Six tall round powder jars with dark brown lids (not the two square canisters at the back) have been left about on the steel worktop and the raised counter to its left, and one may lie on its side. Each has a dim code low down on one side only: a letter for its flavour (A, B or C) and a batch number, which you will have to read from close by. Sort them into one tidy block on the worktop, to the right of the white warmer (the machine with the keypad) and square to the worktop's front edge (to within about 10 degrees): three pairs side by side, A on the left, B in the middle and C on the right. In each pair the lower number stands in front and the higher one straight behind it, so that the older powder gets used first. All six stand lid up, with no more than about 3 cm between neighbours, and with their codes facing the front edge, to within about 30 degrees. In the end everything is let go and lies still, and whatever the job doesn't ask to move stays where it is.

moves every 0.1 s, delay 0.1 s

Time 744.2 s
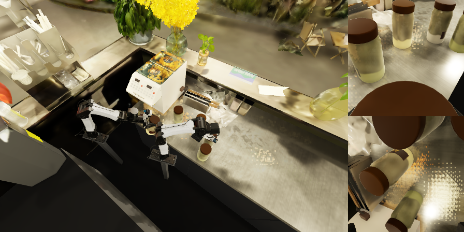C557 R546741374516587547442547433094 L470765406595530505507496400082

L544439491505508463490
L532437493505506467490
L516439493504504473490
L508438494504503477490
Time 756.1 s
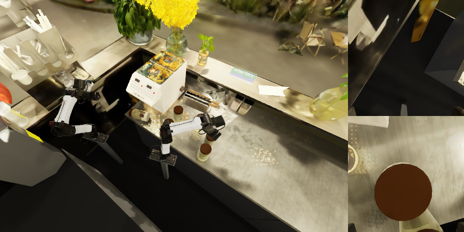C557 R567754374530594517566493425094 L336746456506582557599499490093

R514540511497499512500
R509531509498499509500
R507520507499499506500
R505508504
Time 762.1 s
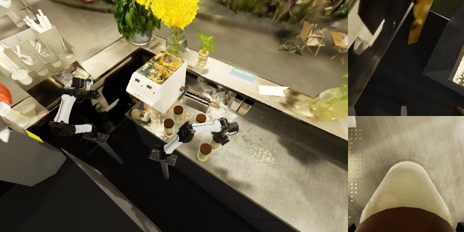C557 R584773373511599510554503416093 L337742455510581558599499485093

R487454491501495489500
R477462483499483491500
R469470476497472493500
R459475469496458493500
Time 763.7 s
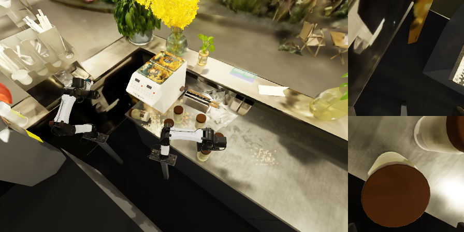C557 R557756348517597517598483499093 L337742455510581557599499485093

R494492503501497498500
R495492503
R497495502
R499497501
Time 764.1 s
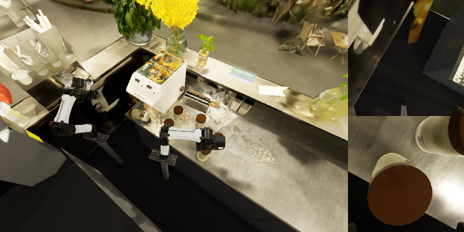C557 R556755349518597518598482501093 L337742455510581557599499485093

hold
R501498500
R501498499
R501498499
R501499500
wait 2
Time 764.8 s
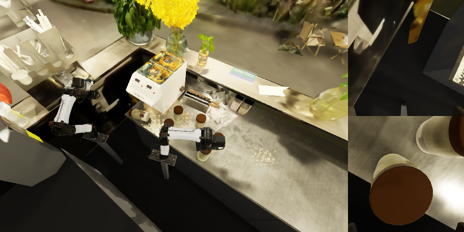C557 R556754349518597519598481502093 L337742455510581557599499485093

hold
R503511503500499504500
R506522507501498508500
R505535510501497513500
R504547512502496518500
R501544511501496517500
R499537509501497514500
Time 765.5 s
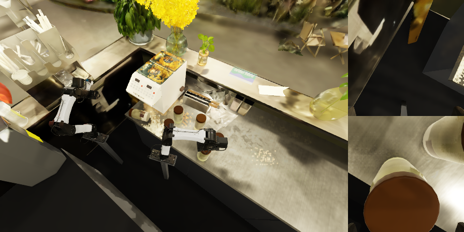C557 R557763351505598520600494504093 L337742455510581557599499485093

R498526506501498510500
R498521505500499508500
R498517505500499507500
R497516504500499506500
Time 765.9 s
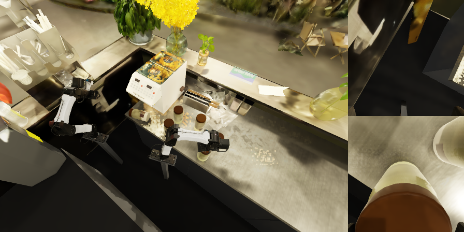C557 R557767352500598521600498505093 L337742455510581557599499485093

R497514504500499505468
R497514503500499505468
R498513503500499504481
R499513503500499504481
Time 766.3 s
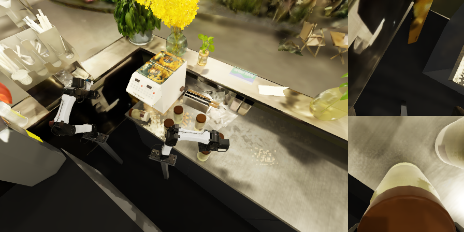C557 R557767352500598521600499505082 L337742455510581557599499485093

R498513503500500504481
R498498503500504499490
R498484503500508494490
R498479511499522495490
R499473519497536496490
R500472526497549497490
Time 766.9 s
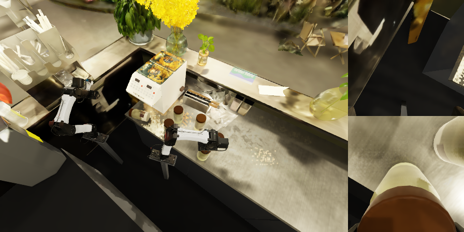C557 R556766355502598519600499492082 L337742455510581558599499485093

R500473527498558498490
R502477524499565499490
R504480522500569499490
R505481521500571498490
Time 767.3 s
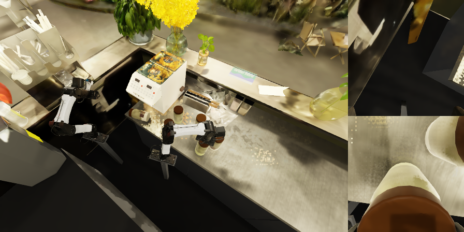C557 R554763365506599513582503443082 L337742455510581558599499485093

R507481520501572496490
R509480520501572494490
R510481519502573493490
R511484518502574492490
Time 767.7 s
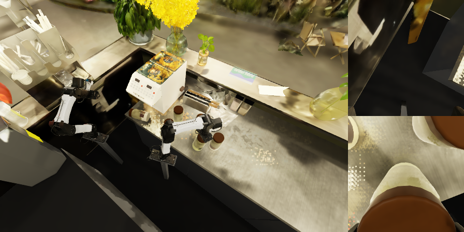C557 R553762374509599506533503406082 L337742455510581558599499485093

R512487518502575492490
R514492516501575492490
R515495514500575491490
R515496510499568490490
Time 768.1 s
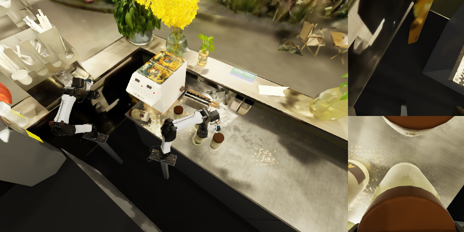C557 R553763382511599499467503406082 L337742455510581558599499485093

R515496507497561489490
R514493503497546489490
R512492500496533490490
R510489496496521491490
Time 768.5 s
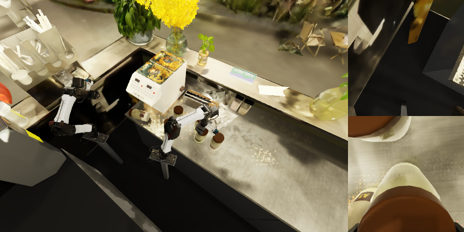C557 R555765386512599491428502431082 L337742455510581558599499485093

R510488494496513492490
R509487493497507493490
R509488493497504493490
R509488494497503493490
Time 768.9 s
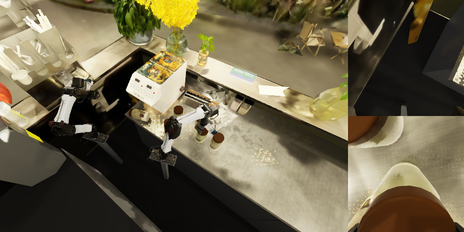C557 R555765386512599490422503437082 L337742455510581558599499485093

R509488494497503493490
R508489494497502494490
R506491496498501495490
R503495497498500497490
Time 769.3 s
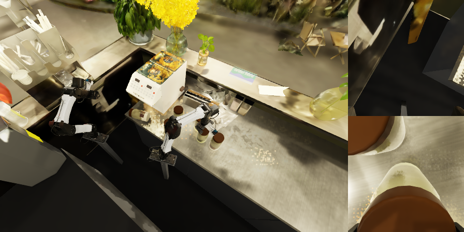C557 R557763385516598487421505439082 L337742455510581558599499485093

R500497498
R500498499
R499498500
R499498501
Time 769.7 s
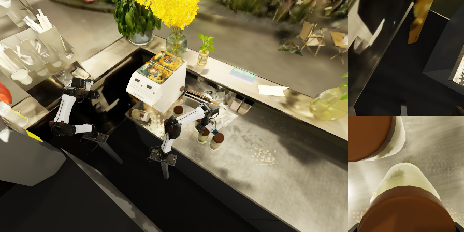C557 R557763385517598486421505439082 L337742455510581558599499485093

R499498501
R499498501
R499498501
hold
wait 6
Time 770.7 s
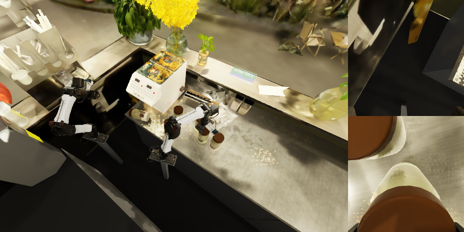C557 R557762385518597486421506439082 L337742455510581558599499486093

hold
R506507504499500502490 L501496500501499497500
R511513508499500503490 L502492501502499494500
R514518510498500505490 L503492500502499495500
R515526511497500507490 L504492500502500496500
R510527508496500507490 L505492500502501497500
R506524505496500507490 L505492500502501497500
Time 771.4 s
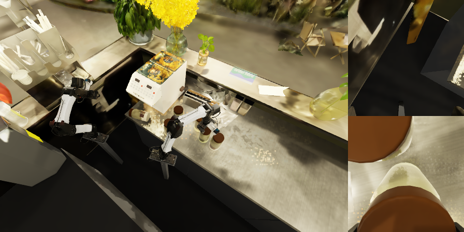C557 R561766387515598485421502439082 L337742456511581558599496487093

R504519504497500506490 L504492500502501497500
R504518503498500505490 L504492500502501498500
R503516502498500505514 L503494500
R502516502498500504513 L502497500
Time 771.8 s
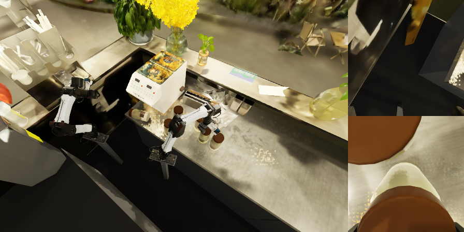C557 R561767388513598484421501438082 L338740456512580559599495487093

R502516502498500504511
R501518501498500505500
R500518501498500506500
R500518501498500506500
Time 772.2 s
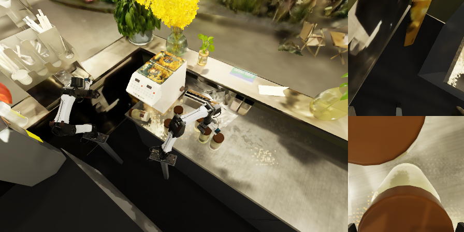C557 R562767388514598484421502438093 L338740456513580559599494487093

R499517501498500506500
R499513501498500504500
R496498502502500500500
R494485504505499497500
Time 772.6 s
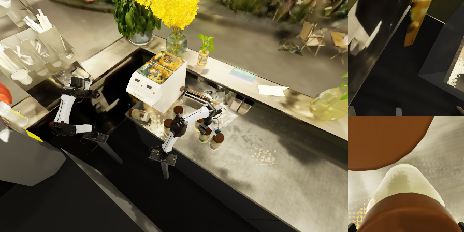C557 R563771388511598482421497438093 L338740456513580559599494486093

R492473505506498493500
R490462506508497490500
R480459502504490491500
R472464498500484493500
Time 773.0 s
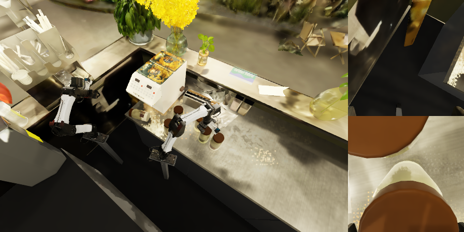C557 R561763390518597487423506436093 L338740456513580559599494486093

R452475491488466498500
R436482484478451501500
R429486481472438502500
R432485479470432502500
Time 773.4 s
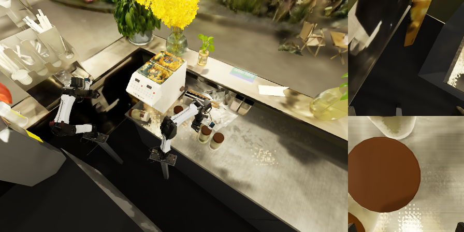C557 R543758389525595483456495410093 L338740456513580559599494486093

R439487479470429501500
R444491481470428501500
R448495484470428500500
R450498486471428500500
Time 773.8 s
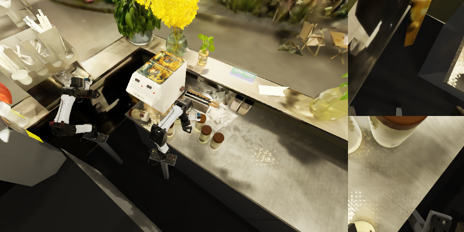C557 R522756387538591482527470409093 L338740456513580559599494486093

R454501490474430499500
R456503493476432499500
R460504497478435499500
R461506500479438499500
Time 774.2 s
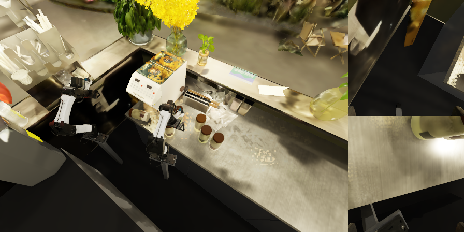C557 R505757387548588494579454459093 L338740456513580559599494486093

R458508504479438498500
R454511507479437498500
R450512512479440497500
R448513515479444496500
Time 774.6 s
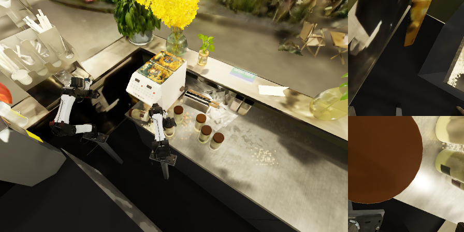C557 R489760391548587510583451526093 L338740456513580559599494486093

R443514520480450496500
R439515523481455496500
R435513528486463498500
R432512531489469500500
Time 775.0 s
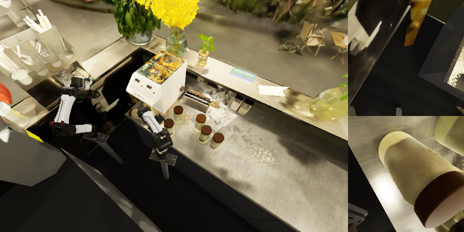C557 R469765398548586516553457573093 L338740456513580559599494486093

R432513533493476502500
R433513535495480503500
R432515539498484505500
R429516543500486506500
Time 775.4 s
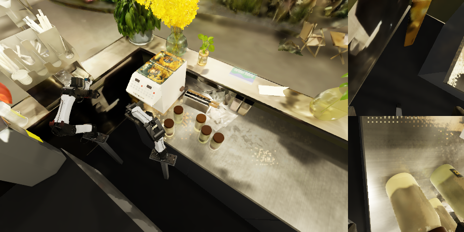C557 R447770410544587522534462586093 L338740456513580559599494486093

R427517547502488508500
R425518550504490509500
R426518551506491511500
R426518552507492512500
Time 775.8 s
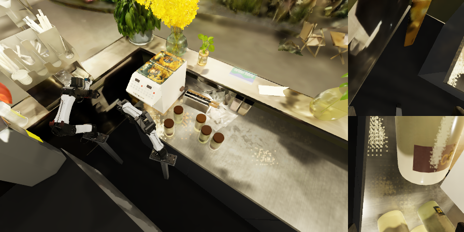C557 R424776427536588530527460587093 L338740456513580559599494486093

R433516547507493512500
R439514542507494512500
R455510530505495509500
R467506520504496507500
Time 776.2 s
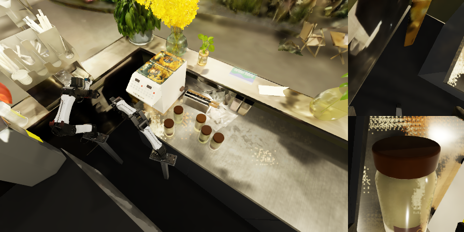C557 R405781442525589539527455585093 L338740456513580559599494486093

R481503509502497505500
R489501503500498503500
R493501501
R494501500
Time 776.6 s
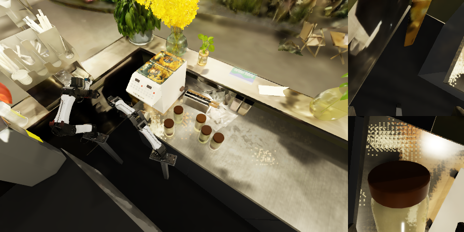C557 R401782445522588542527453584093 L338740456513580559599494486093

R495502499
R496503498
R496503498
R498502498
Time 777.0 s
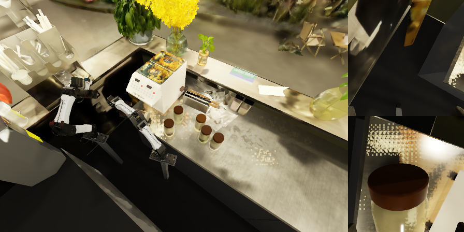C557 R401782445521589541527454585093 L338740456513580559599494486093

R498500499
R499500500
hold
hold
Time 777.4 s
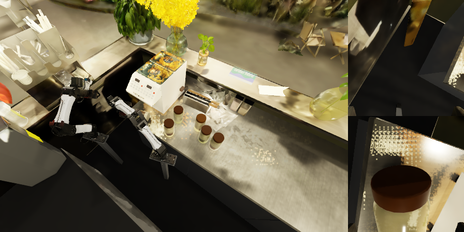C557 R400782445520589541527455585093 L338740456513580559599494486093

hold
R503512506499502499500
R506524512498503497500
R509538517496505495500
R512546520495505495500
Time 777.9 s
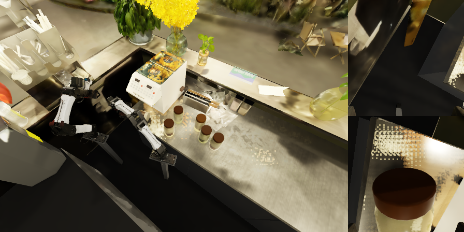C557 R400788446523589538526456586093 L338740456513580559599494486093

R514537519496506496500
R514525516498505497500
R509513511499504499500
R506508507
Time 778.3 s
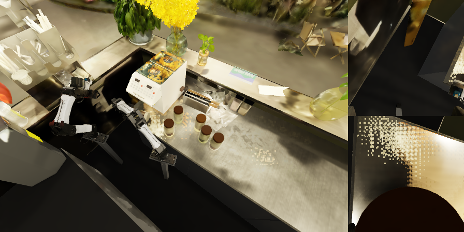C557 R403800450529590533527459587093 L338740456513580559599494486093

R505503506
R505501505
R505500505500502500468
R505500505500502500468
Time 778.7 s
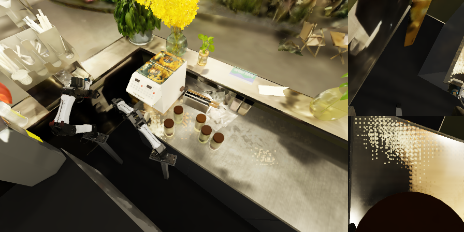C557 R403800451530589533527458587081 L338740456513580559599494486093

R505501504500502500481
R505501503500502500481
R505501503500502500481
R508483501503500498490
R512464498506499496490
R523447480504499493490
R534431461502498489490
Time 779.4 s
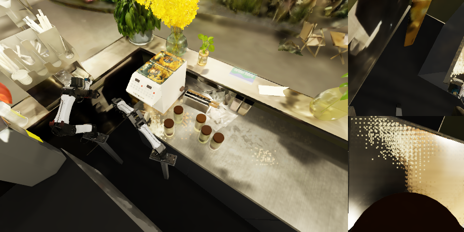C557 R405800450531590532527460587082 L338740456513580559599494486093

R544413446502497488490
R548399439504497488490
R547402441507496489490
R548414446507496490490
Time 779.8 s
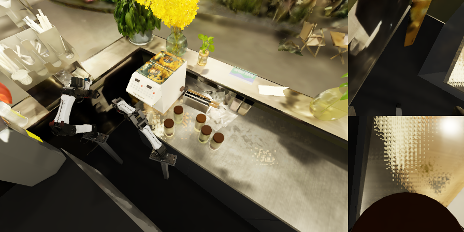C557 R415781433536589529523461589082 L338740456513580559599494486093

R543437460506496490490
R537453471506497491490
R526466484506497492490
R519473491506497493490
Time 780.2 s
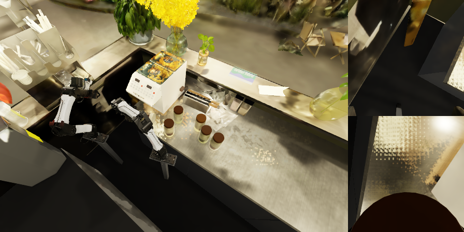C557 R423769423538587530521460589082 L338740456513580559599494486093

R515475495506497494490
R515475496507497494490
R515475496507497494490
R515475496507497494490
R513476497506498495490
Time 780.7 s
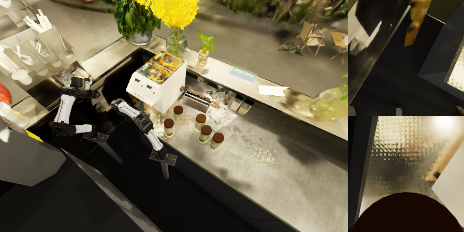C557 R424768422539586532519459589082 L338740456513580559599494486093

R511481499505499496490
R507490501503499497490
R503497502
hold
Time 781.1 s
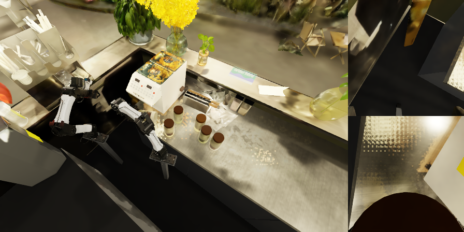C557 R427763422541584536517454587082 L338740456513580559599494486093

hold
R499502500
R499502500
R499502500
R499502500
R499502500
R498501500
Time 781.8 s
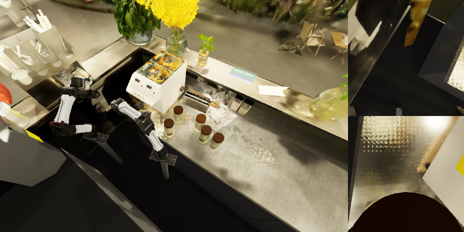C557 R427763422542583536517454587082 L338740456513580559599494486093

R498501501
R498501501
R498500501
R502496494499504506490
R506491487499508511490
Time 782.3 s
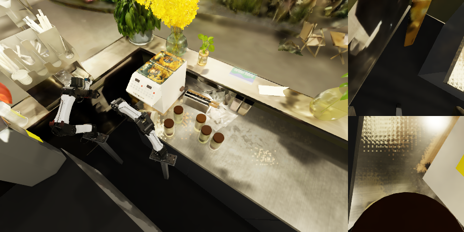C557 R427763422542583536517454587082 L338740456513580559599494486093

R517479474498516522490
R525467464498523532490
R538458461501529540490
R545456461502532544490
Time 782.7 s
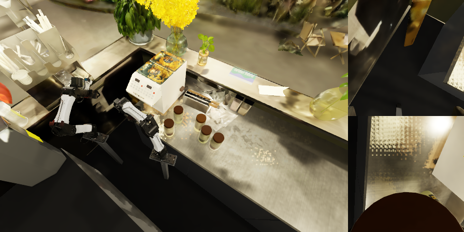C557 R435753414525591533541459581082 L338740456513580559599494486093

R552463469506533543490
R553469479510532541490
R558475492517534536490
R560477502524535533490
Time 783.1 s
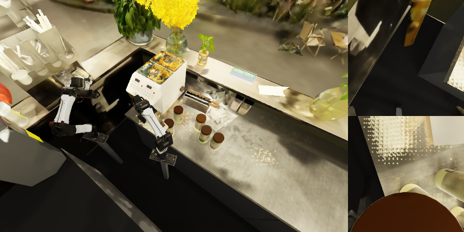C557 R461740402505592539580473553082 L338740456513580559599494487093

R565478510532538526490
R569476515538540520490
R573475516541540511490
R579473517543540504490
